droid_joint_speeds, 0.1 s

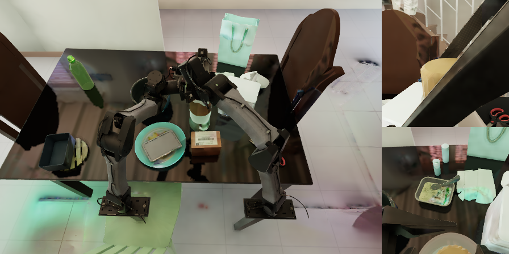R joints 48 116 135 -59 41 30, 425 -13 346, 86 -3 -51, -4 -100 0, 49. L joints -20 116 83 51 65 -16, 423 -15 302, 4 -99 10, -100 -4 0, 79. Camera -162 10 923, 52 2 -85, 2 -100 -1

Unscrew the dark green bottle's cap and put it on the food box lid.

[0.00, 0.00, 0.00, 0.01, 0.00, 0.00, 0.55, 0.01, 0.00, 0.00, 0.02, 0.02, -0.02, 0.23]
